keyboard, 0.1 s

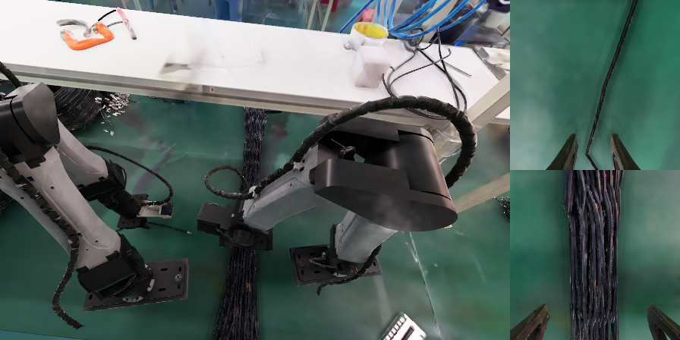R 13 620 169, 2 99 13, 100 -1 -7, 93. L -302 692 240, 16 99 -2, 5 -3 -100, 34. Camera 714, 5 84 54, 100 -6 0

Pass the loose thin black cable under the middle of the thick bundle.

L> f3 x1
